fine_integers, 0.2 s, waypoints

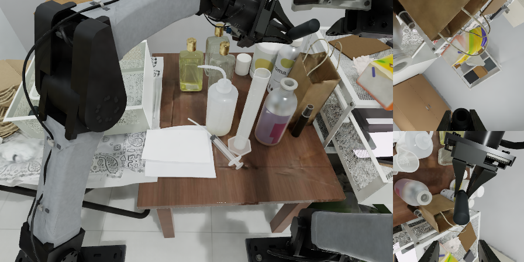R 271 -243 365, 68 12 -72, 73 -5 68, 42. L 355 -218 286, -15 -93 -34, 70 -34 63, 21. Camera -98 -1 554, 62 -5 -78, -5 -100 2
27056,-24262,36520,18215,18169,8425,4181,35497,-21769,28563,18636,6610,-6636,2067

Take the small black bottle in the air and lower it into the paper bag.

26947,-24066,36924,18113,18145,8574,4210,35821,-21895,28624,18583,6500,-6635,960
